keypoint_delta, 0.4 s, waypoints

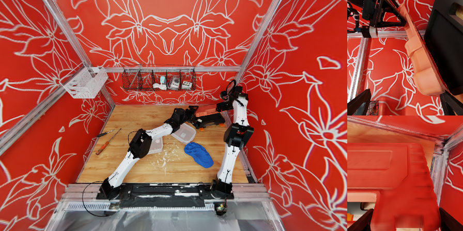R 389 625 600, -5 87 48, 98 -6 20, 84. L 167 619 563, 78 10 62, -10 99 -4, 96. Camera 790, -1 76 65, 100 1 0

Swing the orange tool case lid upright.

R499504499497499495487507495 L486499484499508491505509498
